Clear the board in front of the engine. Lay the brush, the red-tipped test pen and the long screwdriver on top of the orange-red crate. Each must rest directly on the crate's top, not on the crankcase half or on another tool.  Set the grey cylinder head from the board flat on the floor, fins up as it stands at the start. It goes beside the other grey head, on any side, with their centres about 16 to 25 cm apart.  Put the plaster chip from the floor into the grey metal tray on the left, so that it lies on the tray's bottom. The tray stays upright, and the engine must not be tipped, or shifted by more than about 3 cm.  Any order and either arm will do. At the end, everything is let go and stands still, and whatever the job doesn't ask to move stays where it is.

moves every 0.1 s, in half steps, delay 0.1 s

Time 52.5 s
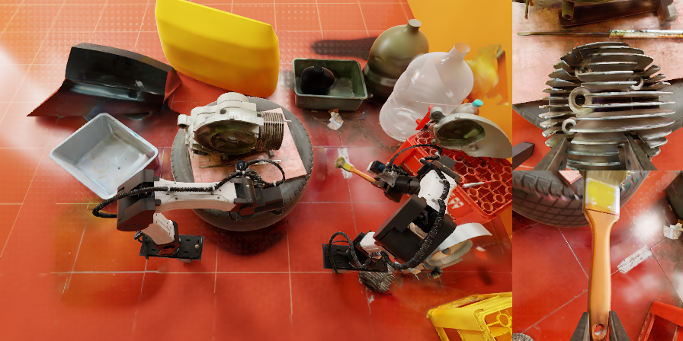C562 R606708349460579547551477583017 L494710340492582557599503511047

R564476485512532510490 L608490489505552495490
R567480491515538513490 L618492487504556491490
R571482496517540515490 L627492485504558489490
R576484503519542514490 L631494484504558487490
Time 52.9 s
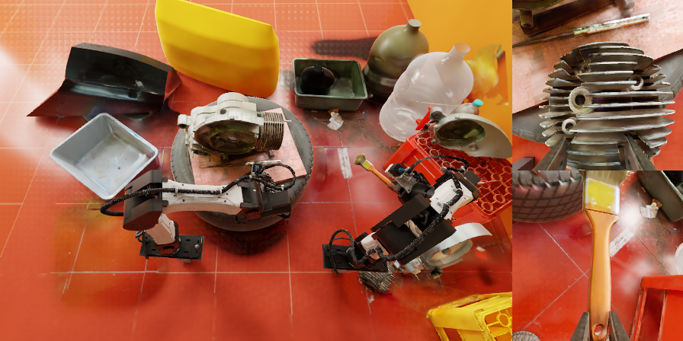C562 R620705344470574560569474567016 L505711338503581558599506486047

R583486508521544512490 L637496483501560485490
R588488511521546512490 L641496480499562484490
R591492514521548512490 L645496479496562482490
R593496516521550514490 L649496478496564480490
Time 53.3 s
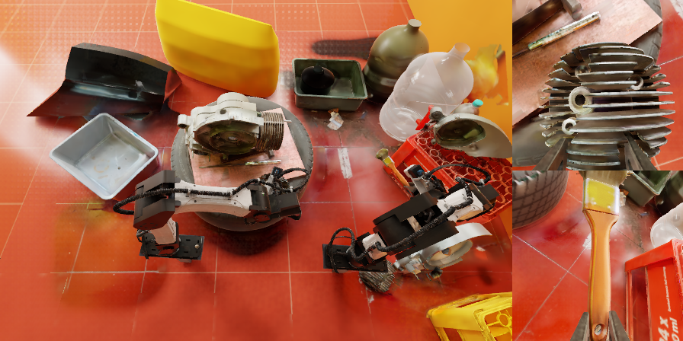C562 R631704343482569570582471549016 L516713337512582557593510466047

R595498516523550514490 L653496477496566478490
R597498515523552514490 L655500477495566476490
R603496514525552513490 L656500477494568473490
R604496512525552511490 L656502475494566471490
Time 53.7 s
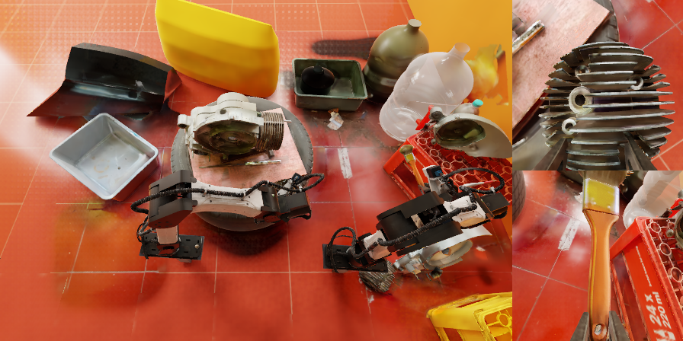C562 R645705344499561579594474521016 L530720335524584548579512439047

R608496511524554509490 L656500477494564469490
R598496509518548509490 L657502481494558469490
R591494508513544505490 L658504483493552467490
R587494505507542505490 L655502481493548465490
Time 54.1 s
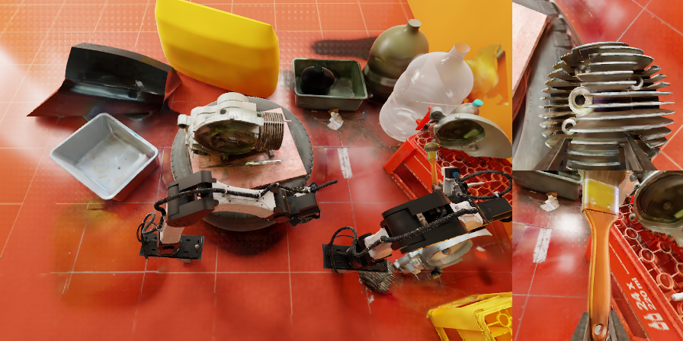C562 R657705344514554583598479497016 L542729334531587539562513423047

R586500499499544504490 L649506478491546465490
R585506497493544504490 L644512477489546465490
R585506497488542502490 L640516476489544465490
R589502496488544500490 L636518477489544465490
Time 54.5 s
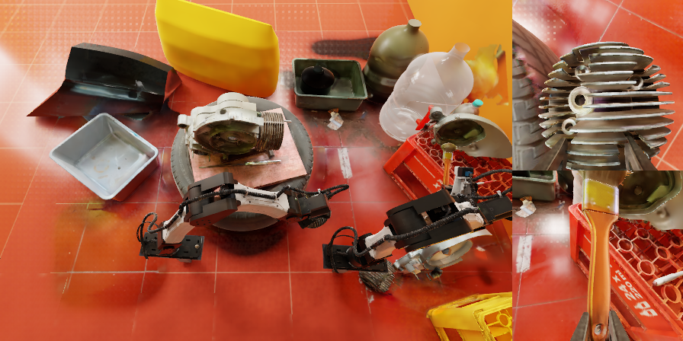C562 R664708343525558578597485480016 L552739333535588532550512414047

R592492500487544498490 L638514474489544464490
R592488502489542496490 L640510474488544462490
R594490499487542496490 L642510474488544462490
R593492498487544496490 L642512474488546462490
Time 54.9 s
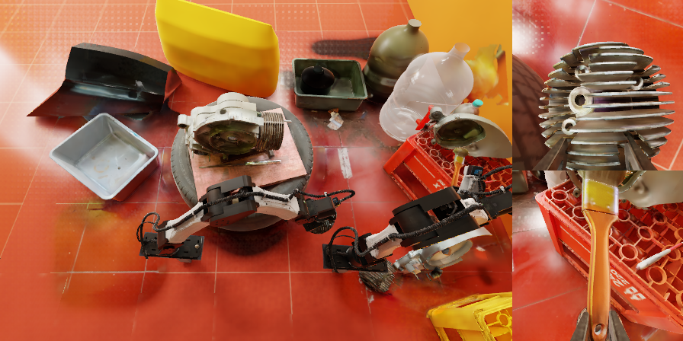C562 R672709342534563570593487467016 L559750332536590526539511409047

R591492498487544496490 L639512472486546462490
R589492496487544496490 L637512470486546462490
R589494496487544496490 L635514471484546462490
R586496493487544496490 L633512469485546464490
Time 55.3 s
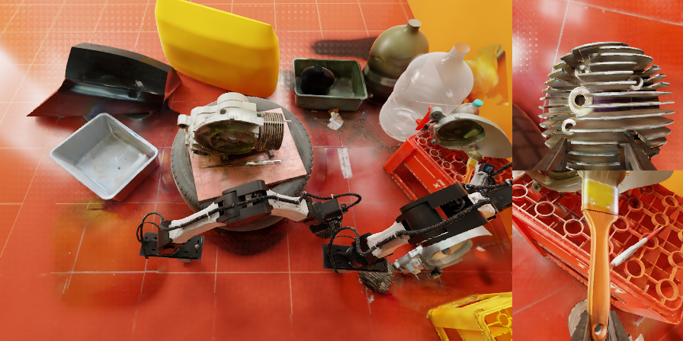C562 R681710342543568559587487453016 L569761331538590519526509404047

R584500491485546499490 L624516467485544464490
R584502491486548501490 L609522466485542468490
R580500492486546501490 L597520464484538471490
R585502489484550501490 L581520465484532471490
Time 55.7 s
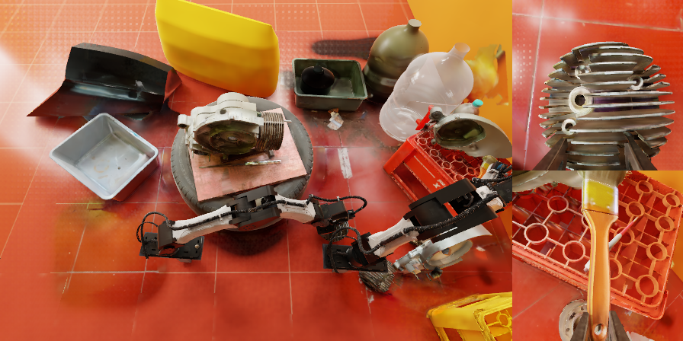C562 R691712341550574546577486438016 L579773331542590513513508401047

R591504486482554504490 L569514466484526471490
R597506485480560504490 L565502469483522469490
R596510483478562504490 L563506469483520469490
R582524480478558504490 L557514468482520471490
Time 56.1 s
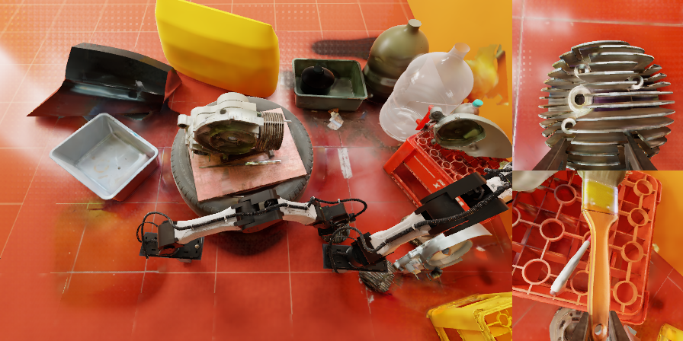C562 R703713341554579528563484424016 L582778331544589512511508401047

R567534480480552502490 L549522468483520475490
R547532480484540501490 L540522465483520477490
R532532485487528496490 L534520465484520481490
R525526491493520493490 L527518464482518483490
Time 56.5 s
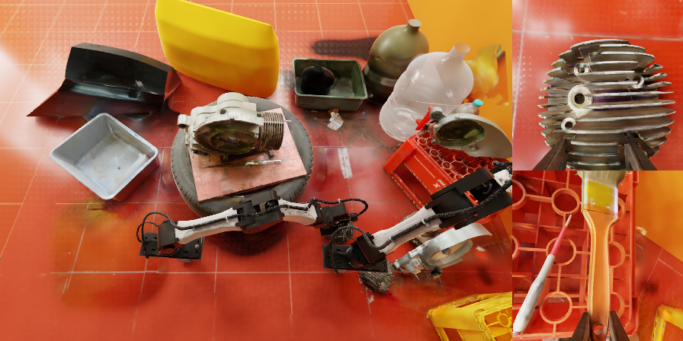C562 R709719339553584514550482416016 L585779331547587512511508401047

R526522497494514489490 L525518464482518483490
R524526499494512489490 L523518465482518483490
R524530499494510489490 L523518465482518483490
R525530501494510489490 L522516465483518485490
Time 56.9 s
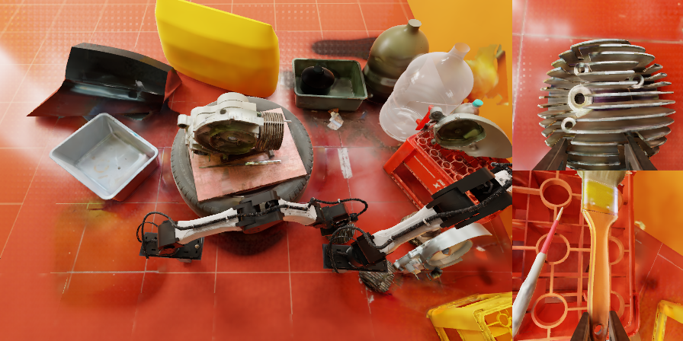C562 R709721338553584512549482415016 L586779331549586511510507401047

R525526501496510489490 L515512464486516491490
R527524503495510487490 L510510467487514495490
R525524501495510487490 L504510471489512496490
R527518503495510487490 L501510475489508498490
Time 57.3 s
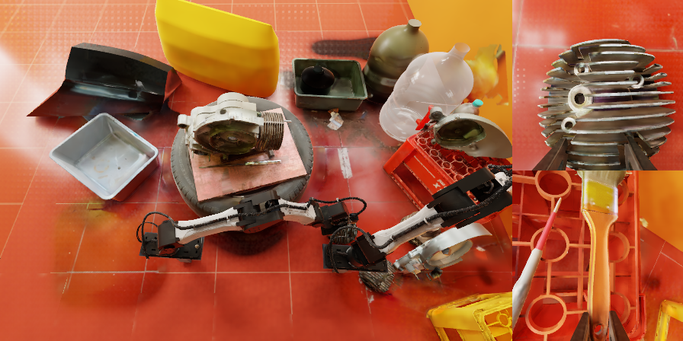C562 R709724338553584512549482415016 L588780331554584507507504400047

R523516502494510489490 L497508476492506500490
R522516500494510491490 L496508478492506502490
R520514500494510491490 L496508478492506502490
R520514500494510491490 L494508481492504502490
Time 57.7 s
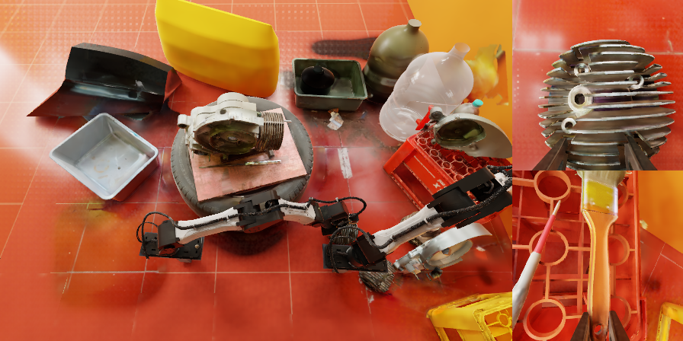C562 R709725338554583513549481415016 L588780330555583505505503400047

R520514500494510491490 L494508483495504503490
R516512499495508493490 L493508483495502503490
R511508496495506495490 L493508483495502503490
R505504495496504499490 L493508485495502503490
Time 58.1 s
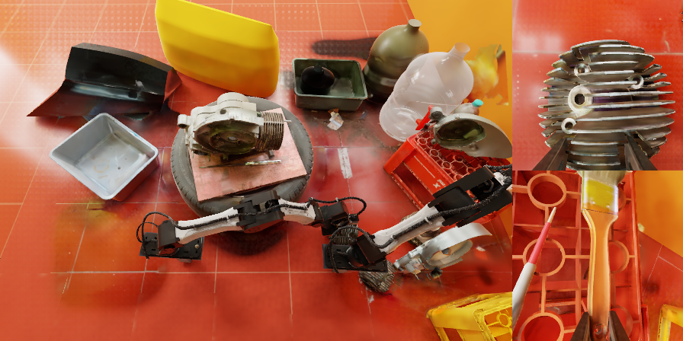C562 R711726339557581510546479414016 L589780330555583504504502400047

R503502493 L493508485495502503490
R501500496 L491508487
R499500496 L492508489
L492508489
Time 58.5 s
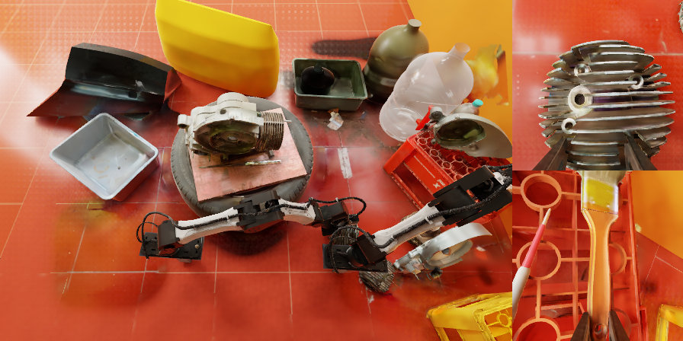C562 R712726339558581508544477413016 L589780330556583503503501400047

L492508489
L492508491
R498500498500500502515 L492508491497500505514
R498500498500500502515 L492508491497500505509
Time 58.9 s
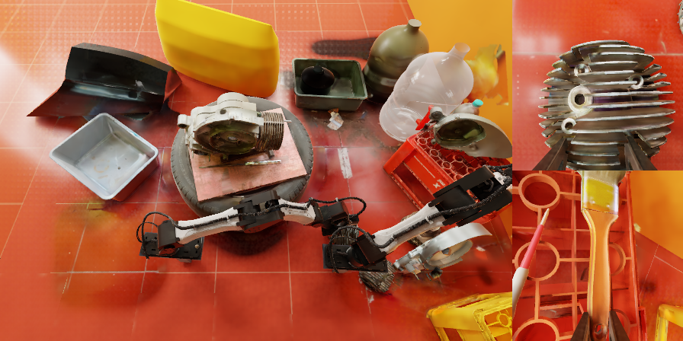C562 R712726338558581508544477413017 L589780329556583503503501400047

R498500498500500500513 L492508491497500505508
L490506502503498505500
L492504512505496505500
L491504514505496505500
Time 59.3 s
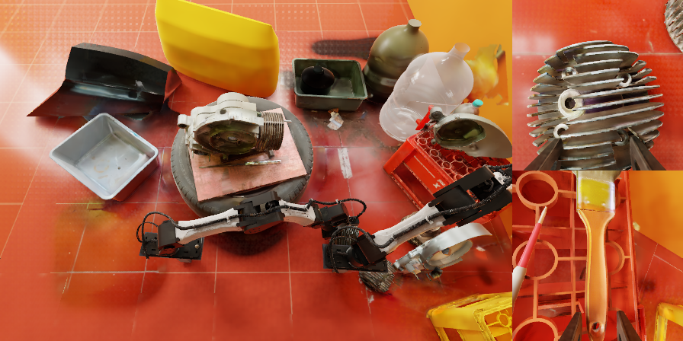C562 R712726338558581507544477413029 L589780326556583499501497400056

L491504514505496505500
R496478503 L491482514505496505500
R494456501 L491462514505496505500
R492434502 L492438512505496503500
R490412502 L492416512505496503500
R469408510505486493500 L499394515506496499500
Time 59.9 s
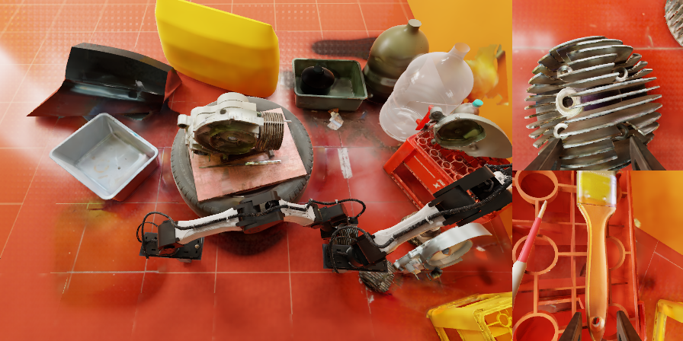C562 R710726337554584506545477414029 L586780326553585498502497400056

R451404520508474488500 L507376517507496495500
R430420528509464486500 L502362518508496488500
R418444537509454486500 L496352519509496484500
R417460545511450485500 L490348520508496480500
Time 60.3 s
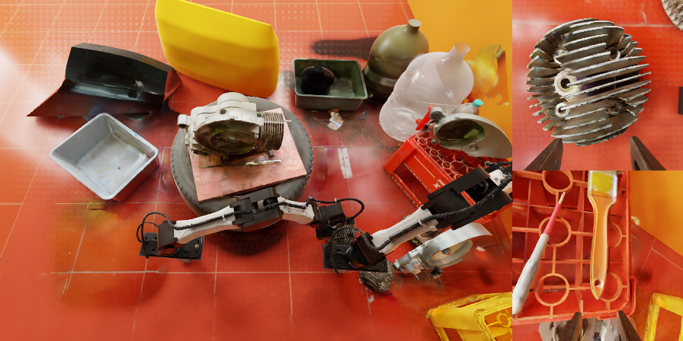C562 R700719337554584511552477418029 L576775324544590497502495400056

R449462543511460485500 L517362525509496474500
R456452546514458481500 L520364529511498471500
R453448548516456478500 L512366528512496469500
R430452549516450478500 L493362526513496471500
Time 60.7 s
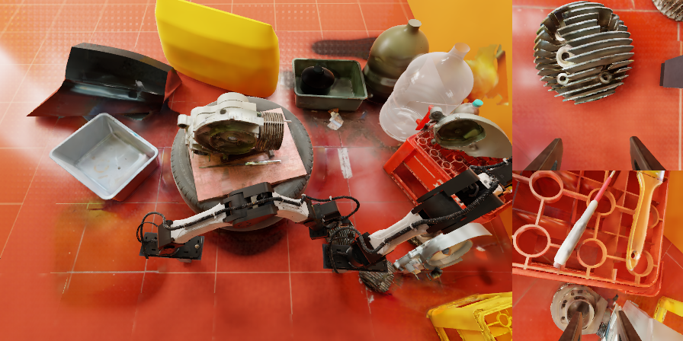C562 R690720339551584519564479426029 L569769323542591496502495400056

R425448554516448478500 L496352523512498467500
R455448548516458478500 L528362529513498463500
R454450546516458478500 L526366527513498463500
R446456546516456480500 L515374522512498467500
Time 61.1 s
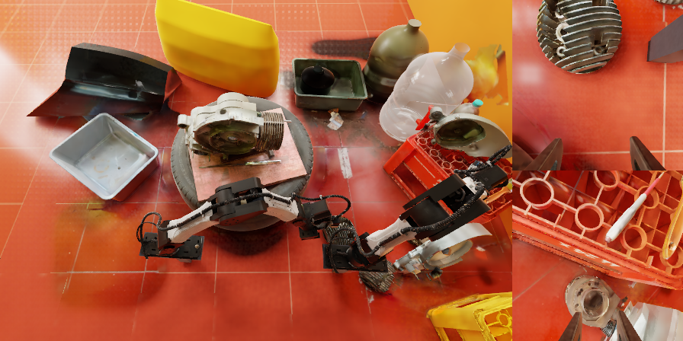C562 R679719342548582531576479438029 L560761321542591496502495400056

R424460546516450480500 L491374516511498471500
R417456551518446480505 L491368514512498469500
R418456551518446480505 L491366514512496467500
R418458551518446480500 L487374515512496467500
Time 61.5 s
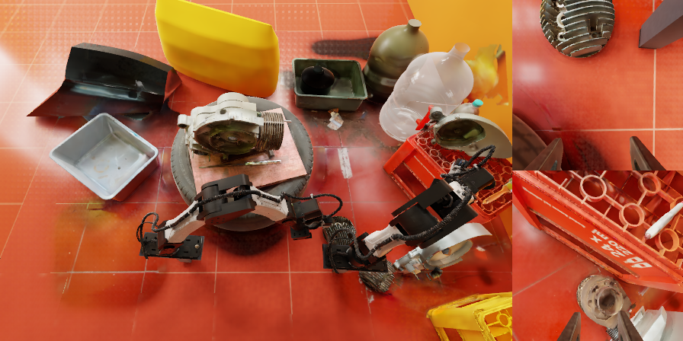C562 R667719345542581541586479453032 L550754319542591496502495400056

R416460550518444480500 L483382516512496467500
R412462548519444482500 L478392515512496469500
R412462548521442484500 L476396515512496469500
R409464547522442485500 L476400515512496469500
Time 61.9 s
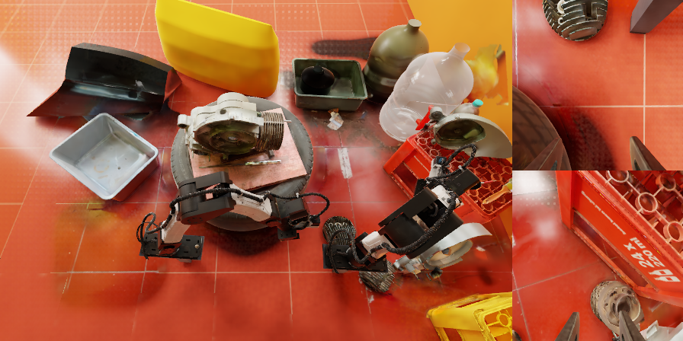C562 R653718349534578553593478472033 L538747316543590496502495400056

R405466546522440489500 L475402515510498469500
R401470544522440489500 L473406516510498469500
R398472543523440491500 L473408516511498471500
R393476538521438494500 L468412515511498471500
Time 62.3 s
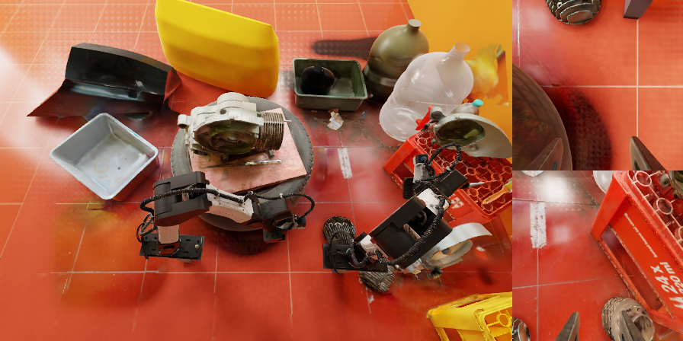C562 R641717353522574564597477493033 L526741314544590497502495400056

R393476536522438496500 L466416515511498473500
R391476534522440496500 L458422515511498475500
R386478531520440498500 L454426515510498478500
R385480527520440500500 L454430515510498480500
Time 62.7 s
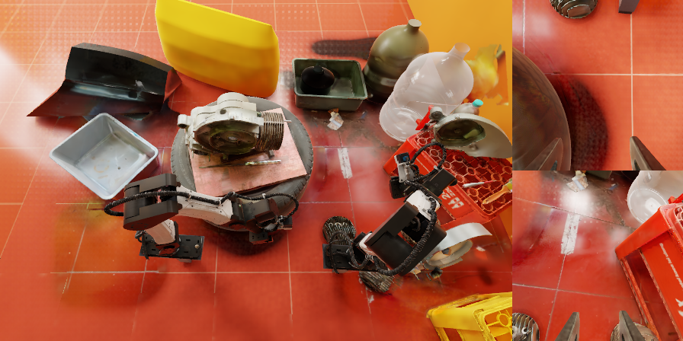C562 R627717358505570571596476517033 L515735312547588497502496400056

R389480524520440500500 L456434515509498482500
R386482523520440500500 L478446515509498482500
R386482523520440500500 L500456518509498484500
R386480521522440500500 L514462520507500484500
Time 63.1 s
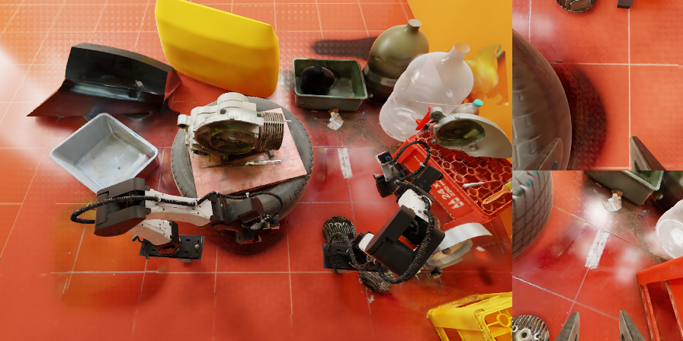C562 R612717362486567573589476539033 L506731311549587498503496400056

R388480521523442502500 L518462521509500484500
R389480518521442502500 L520462520509500482500
R392480520523444504500 L522460520509500482500
R394482521521446504500 L522464518507500482500
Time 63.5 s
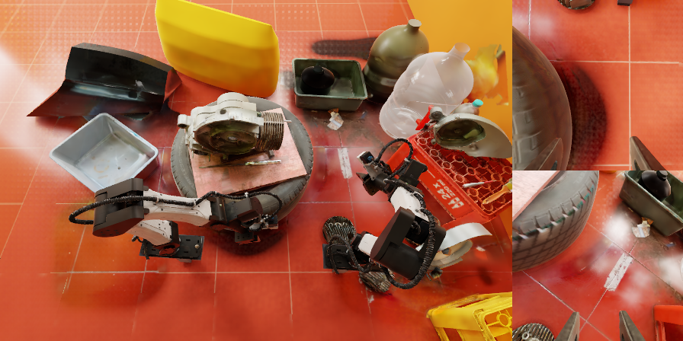C562 R595717364464564568574475562033 L506730312549587499503497400056

R396480523522448506500 L521472514505500487500
R396480523520448506500 L518480509504500489500
R399476524520448508500 L515486505502500491500
R400468530522448508500 L515488503503500493500
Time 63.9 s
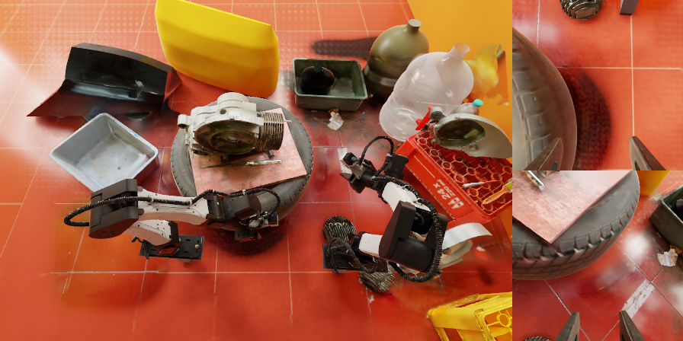C562 R580720366448563558559477578033 L507728313553585500503499400056

R403460536526450509500 L511490502
R401458536526450509500 L507494503
R400460532525450511500 L504494501
R400462530525448511500 L504494501
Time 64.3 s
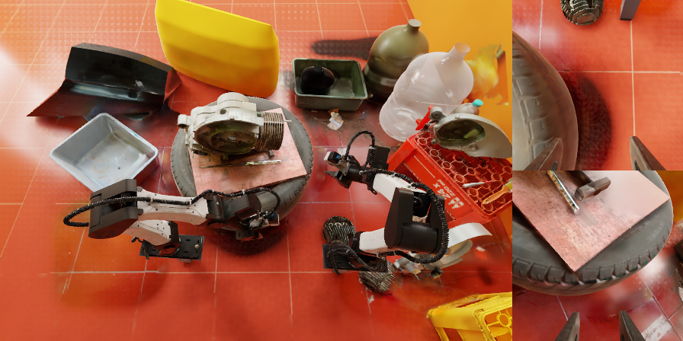C562 R568720369436560548543477587033 L508727313554584501503499400056

R400462528523448512500 L504496501
R399464524523448514500 L504496501
R398464522521448514500 L502496502
R398466519519448514500
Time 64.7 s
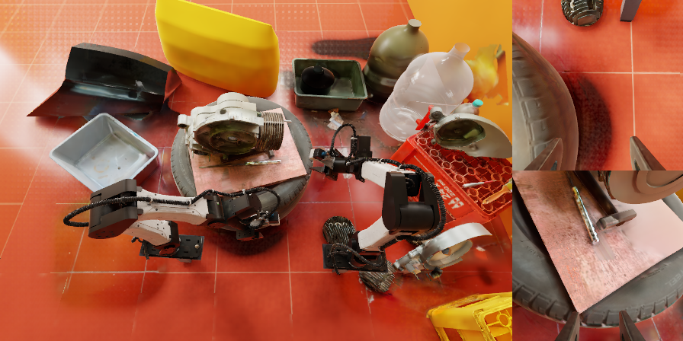C562 R552720374424557532521474594033 L508727314555584501503499400056

R401466516517450515500
R427470504513462516500
R436478499509464515500
R442482495507466515500
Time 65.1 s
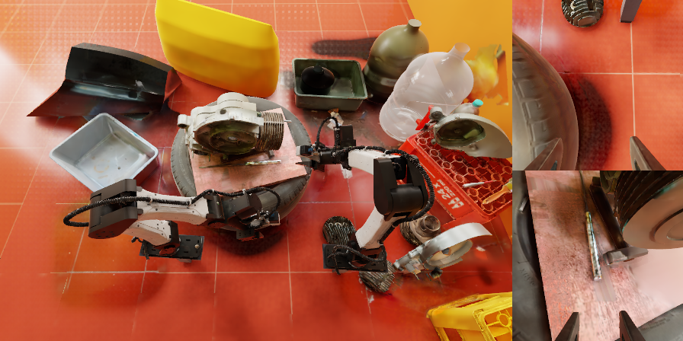C562 R541719377419554522506470595034 L509727314555584501503499400056

R439484500507464515500
R448482494505468513500
R460486492503476514500
R469488490502482512500
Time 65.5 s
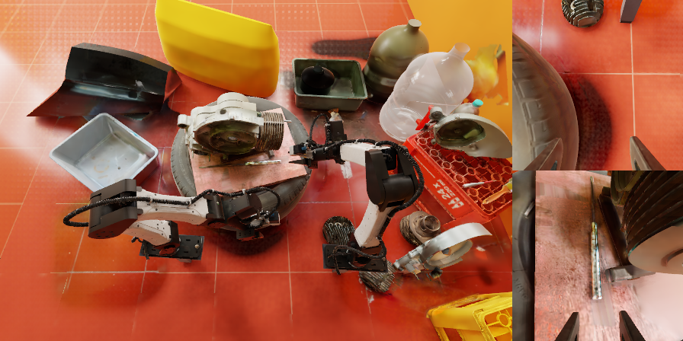C562 R535720380416553513495468595034 L509727314555584501503499400056

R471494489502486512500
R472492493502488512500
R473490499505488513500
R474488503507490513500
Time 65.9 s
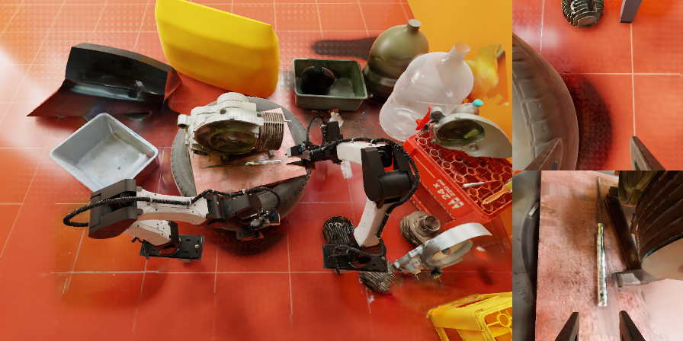C562 R533723379416553510492470595034 L509727314555584501503499400056

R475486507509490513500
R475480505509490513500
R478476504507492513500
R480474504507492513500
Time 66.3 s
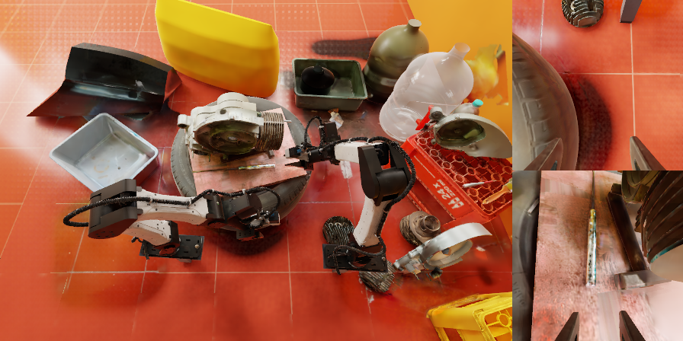C562 R531725379416553509491470595034 L509727314555584501503499400056

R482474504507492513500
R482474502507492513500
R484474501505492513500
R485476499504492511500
